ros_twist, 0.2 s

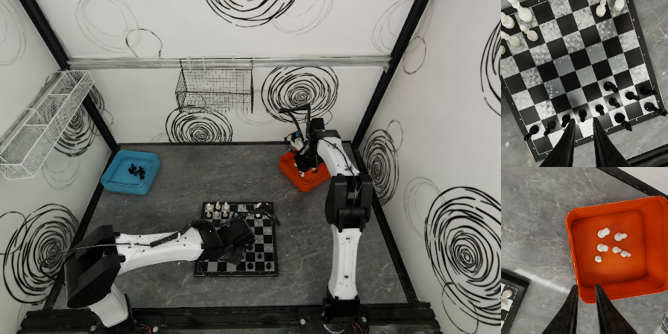R 516 -279 108, 32 12 -94, 42 -91 2, 23. L 200 -5 70, 34 -15 -93, -36 -93 2, 24. Camera -135 -55 896, 64 -2 -77, -2 -100 0

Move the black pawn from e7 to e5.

right_twist: {linear: {x: 0.070, y: -0.043, z: -0.045}, angular: {x: 0.03, y: -0.02, z: 0.07}}
right_gripper: {position: 0.023}
left_twist: {linear: {x: 0.000, y: 0.000, z: 0.000}, angular: {x: -0.01, y: 0.01, z: 0.00}}
left_gripper: {position: 0.023}
